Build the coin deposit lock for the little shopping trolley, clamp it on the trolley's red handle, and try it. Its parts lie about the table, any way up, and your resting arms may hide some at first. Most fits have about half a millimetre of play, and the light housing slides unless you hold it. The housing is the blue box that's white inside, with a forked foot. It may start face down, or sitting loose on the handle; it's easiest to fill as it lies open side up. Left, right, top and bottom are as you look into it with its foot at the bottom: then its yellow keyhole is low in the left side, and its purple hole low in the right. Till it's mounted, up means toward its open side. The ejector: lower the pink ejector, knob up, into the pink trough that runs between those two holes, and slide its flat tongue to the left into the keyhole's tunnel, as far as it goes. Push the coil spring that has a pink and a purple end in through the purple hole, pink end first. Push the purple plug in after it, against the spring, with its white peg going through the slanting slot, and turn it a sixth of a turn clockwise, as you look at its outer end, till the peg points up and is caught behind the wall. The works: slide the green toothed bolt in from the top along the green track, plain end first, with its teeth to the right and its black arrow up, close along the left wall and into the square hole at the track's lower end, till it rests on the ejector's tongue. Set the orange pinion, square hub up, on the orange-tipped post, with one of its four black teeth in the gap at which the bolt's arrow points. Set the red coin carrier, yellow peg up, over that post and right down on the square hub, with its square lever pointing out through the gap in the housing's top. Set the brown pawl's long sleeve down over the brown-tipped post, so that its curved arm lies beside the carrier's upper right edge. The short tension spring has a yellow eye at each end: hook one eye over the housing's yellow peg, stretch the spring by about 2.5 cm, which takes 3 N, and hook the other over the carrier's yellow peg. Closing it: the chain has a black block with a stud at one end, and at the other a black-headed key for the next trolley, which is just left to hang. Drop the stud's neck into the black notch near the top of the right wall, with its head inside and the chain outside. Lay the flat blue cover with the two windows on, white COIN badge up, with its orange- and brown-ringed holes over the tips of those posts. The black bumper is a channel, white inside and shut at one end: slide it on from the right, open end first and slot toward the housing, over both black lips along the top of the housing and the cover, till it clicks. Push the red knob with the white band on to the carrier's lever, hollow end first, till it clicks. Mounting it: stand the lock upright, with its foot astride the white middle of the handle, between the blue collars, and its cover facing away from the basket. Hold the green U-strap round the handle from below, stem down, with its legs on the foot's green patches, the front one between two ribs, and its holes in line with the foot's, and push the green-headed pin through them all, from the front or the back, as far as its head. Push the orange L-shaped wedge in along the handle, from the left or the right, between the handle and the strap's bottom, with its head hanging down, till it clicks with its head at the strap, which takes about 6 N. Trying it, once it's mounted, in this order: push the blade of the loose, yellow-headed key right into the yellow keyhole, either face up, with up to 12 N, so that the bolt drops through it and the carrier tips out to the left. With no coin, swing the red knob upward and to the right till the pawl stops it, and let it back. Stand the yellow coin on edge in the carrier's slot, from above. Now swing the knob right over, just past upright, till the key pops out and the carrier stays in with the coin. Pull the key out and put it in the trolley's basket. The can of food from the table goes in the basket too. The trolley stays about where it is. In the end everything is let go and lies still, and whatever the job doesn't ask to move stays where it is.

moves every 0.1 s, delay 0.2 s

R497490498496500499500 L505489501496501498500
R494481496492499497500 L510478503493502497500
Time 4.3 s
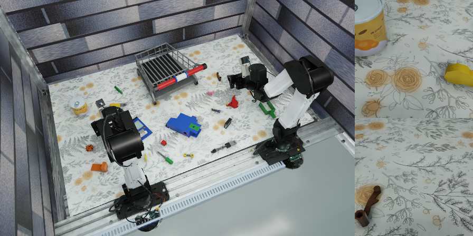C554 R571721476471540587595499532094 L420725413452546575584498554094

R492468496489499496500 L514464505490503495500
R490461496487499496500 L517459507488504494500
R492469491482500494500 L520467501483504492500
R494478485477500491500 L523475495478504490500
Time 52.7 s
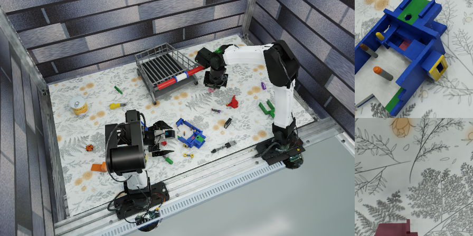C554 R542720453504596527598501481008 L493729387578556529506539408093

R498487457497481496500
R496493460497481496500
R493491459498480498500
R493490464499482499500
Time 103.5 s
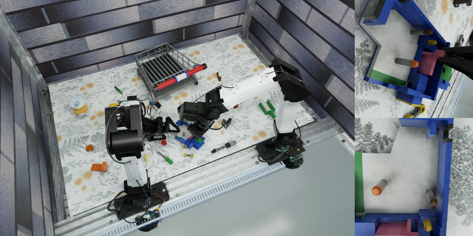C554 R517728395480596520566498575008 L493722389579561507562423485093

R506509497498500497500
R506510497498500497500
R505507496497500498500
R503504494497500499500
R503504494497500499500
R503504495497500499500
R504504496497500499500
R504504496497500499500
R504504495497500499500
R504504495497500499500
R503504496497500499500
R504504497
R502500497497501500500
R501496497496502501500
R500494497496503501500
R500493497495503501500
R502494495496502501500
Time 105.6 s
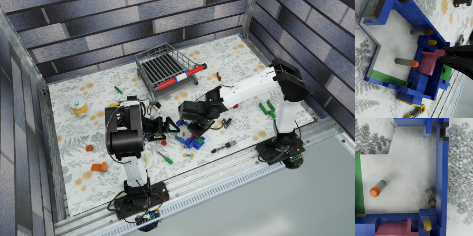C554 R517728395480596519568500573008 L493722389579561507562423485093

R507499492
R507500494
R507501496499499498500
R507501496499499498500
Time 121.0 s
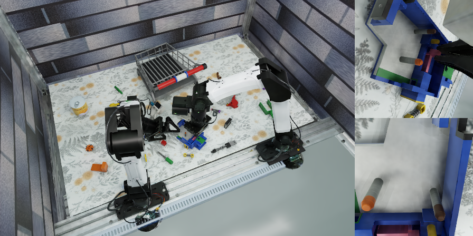C554 R519730394500600501567499575008 L493722389579561507562423485093

R498499499
R498500499
R498500499
R498500499
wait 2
R497499500501500501500
R495499499503500502500
R495499498504502502500
R496500498505504502500
R495501496504501501500
R494502494502498500500
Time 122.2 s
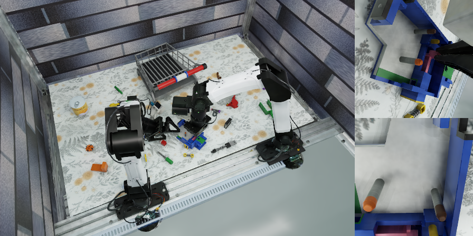C554 R518730393500600501568499573008 L493722389579561507562423485093

R493503493501496499500
R494503494500496499500
R496502498500498499500
R499502501
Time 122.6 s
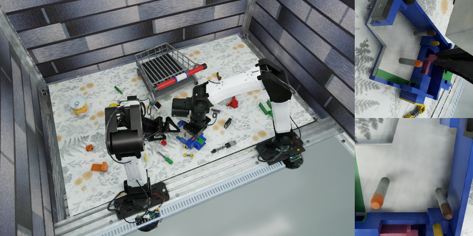C554 R517730392499600502567499574008 L493722389579561507562423485093

R501502502500500499500
R501502502
R501502500
R501502500
R501502500
R501502500
R501502500
R501502500
R501502500
R501502500
R501502500
R501502500
R501502500
hold
R501502500
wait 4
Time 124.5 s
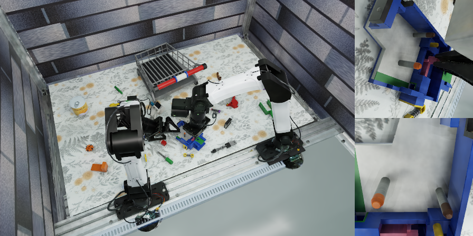C554 R517730392499600502567499574008 L493722389579561507562423485093

hold
R501500499502500499500
R501500499503501499500
R499500497503502499500
R496500495503503499500
R493500493
R492500491501502500500
R492500492
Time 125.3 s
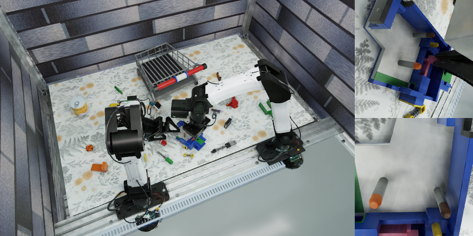C554 R517730392500600504568497574008 L493722389579561507562423485093

R491500492499501501500
R490500492
R489500491498500502500
R490500491
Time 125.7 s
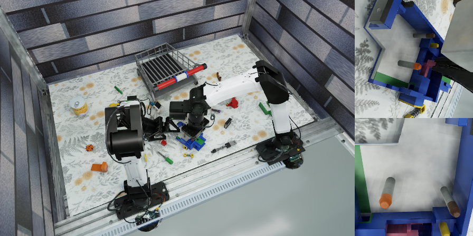C554 R516730391502600504568496573008 L493722389579561507562423485093

R492500493
R492500494
R493500494
R492500494
R493500494
R494500495
R495500496
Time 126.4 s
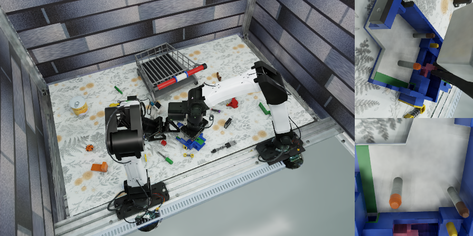C554 R515730390502600504568496573008 L493722389579561507562423485093

R496500497
R497500498
R498500499
hold
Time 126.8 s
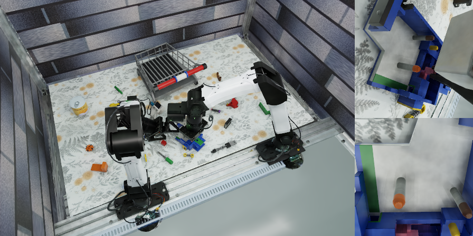C554 R514730389501600504568497573008 L493722389579561507562423485093

hold
R501500502
R502500502
R502500503
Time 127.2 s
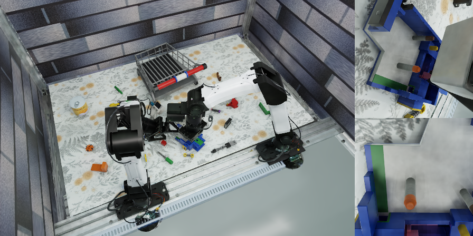C554 R513730388499600502568499573008 L493722389579561507562423485093

R502500503
R502500502
R502500502
R502500502
R501500502
R501500502
R501500502
R500500502
R500500502
R500500502501500500505
R500500502501500500505
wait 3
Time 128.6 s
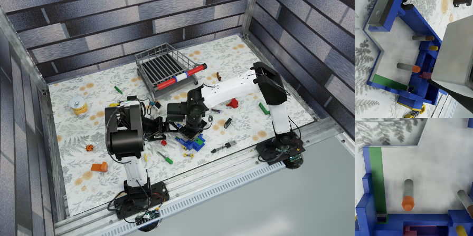C554 R513730389499600503568498573011 L493722389579561507562423485093

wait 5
R500488498
R501477498
R508471509499497503500
R517469520498495506500
R523472523498493506500
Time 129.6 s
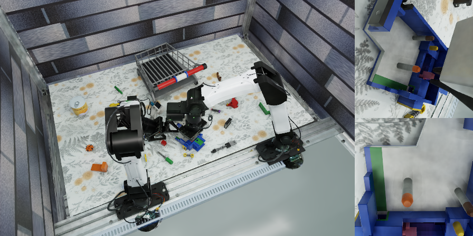C554 R513728389499600503568498574011 L493722389579561507562423485093

R526477528499492509500 L503495498498503504500
R526484527500489510500 L507491495496505508500
R529489528500487511500 L509487494494507512500
R516490520500489510500 L506489495496504511500
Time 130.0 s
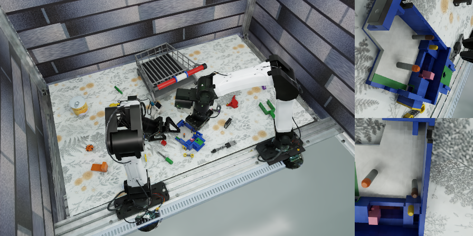C554 R522722398494600503564502577011 L494721388578563504563424484093

R513489520501489512500 L503492493495503513500
R515491521503487513500 L503496491495503515500
R525492524504486514500 L505496492495505517500
R516490520504489512500 L502496495497503513500
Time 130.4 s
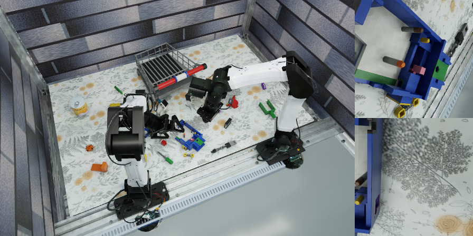C554 R530721406487599503558505581011 L497719387571570496569430483093

R514490519506488512500 L501497496497502514500
R516493520507487513500 L501498495498502516500
R526496522508486513500 L504497495498504518500
R517493518507489511500 L501497497499503514500
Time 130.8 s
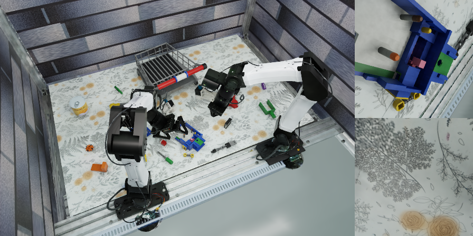C554 R539721414478597507551505586011 L500719385561578489576438482093

R513492517510487511500 L499498497500502516500
R515495518512486511500 L500500496500502518500
R522497519512486511500 L502500496501503519500
R515506522513487510500 L504500497503504522500
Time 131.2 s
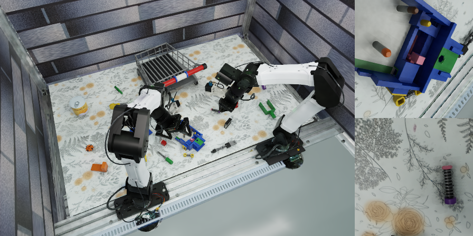C554 R548721420471595512544502590011 L502718383549586485583449477093

R502516521513487510500 L503502497505504525500
R494514513509489508500 L505503497507504527500
R489504509506492507500 L504505499509503528500
R485493507505494508500 L503506502512501528500
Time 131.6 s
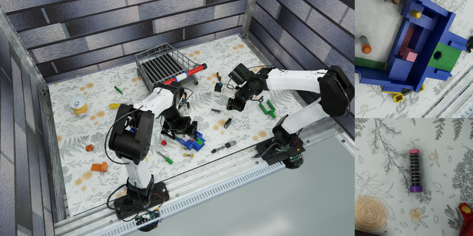C554 R556727426467593519538495593011 L507718380531594485588466467093

R488492504503496507500 L502506504515501527500
R491494502502497506500 L504505505518501525500
R493495501501497505500 L505504507521501524500
R494496501501498504500 L508503510524500521500
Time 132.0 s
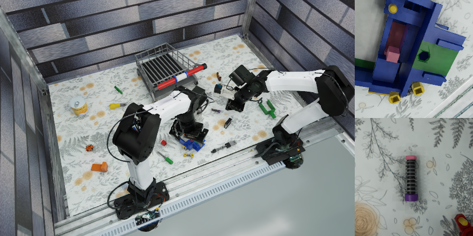C554 R554726427463591520534493594011 L512720377507600494590491457093

R497497500 L511502513527500519500
R498498499 L513502515529500515500
L515502515531501513500
L516503514532501510500
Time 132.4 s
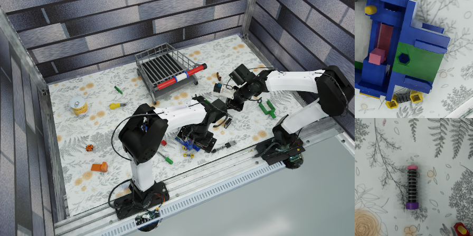C554 R552725428460589520533493594011 L517722375489599513586516451093

L514505512531501508500
L509505512525499506500
L506504514522498503500
L505504514519498501500
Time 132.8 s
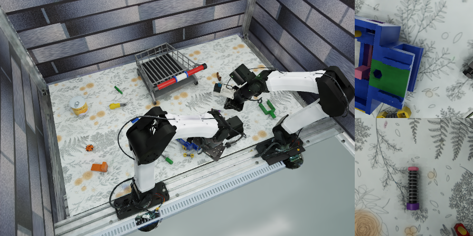C554 R552725428459589520533493594011 L523725374483592536580534451093

L504505511517498501500
L505505509515499501500
L505505509514499501500
L504504508514499501500
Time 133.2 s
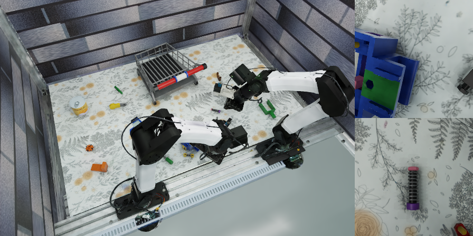C554 R552725428459589520533493594011 L525727375483587546580539455093

L504504508513499501500
L502503508512499501500
L500501509510499501500
L498499508508498501500
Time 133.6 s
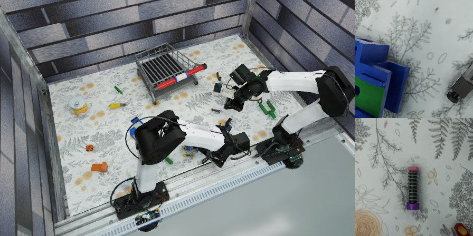C554 R552725428459589520533493594011 L527729375484584552579542456093

L498498508507498501500
L498498507507498501500
L498498507507499501500
L497499506506499502500
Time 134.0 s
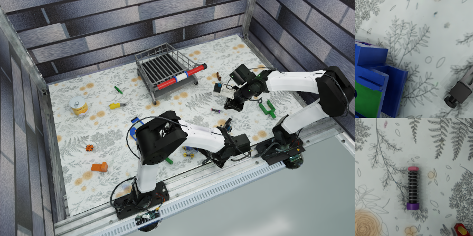C554 R552725428459589520533493594011 L527729375484583554580543458093

L498499504504499501500
L499499503
hold
hold
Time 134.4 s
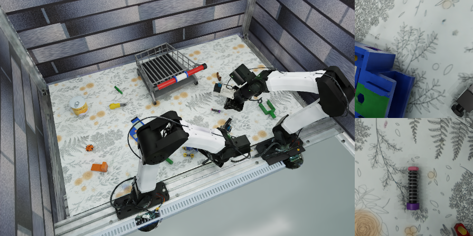C554 R552725428459589520533493594011 L527729377483580558580546461093

hold
hold
R495507505501501501519
R489512508502501502519
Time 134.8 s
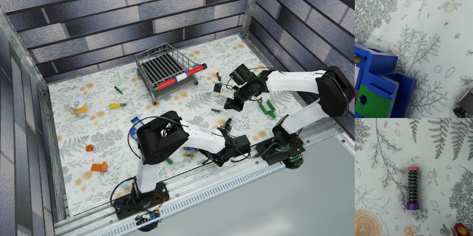C554 R552725428459589520533493594011 L527729377482579558580546461093

R488512509502501503510
R487512510502501503500
R487510509503501503500
R487511508502500502500
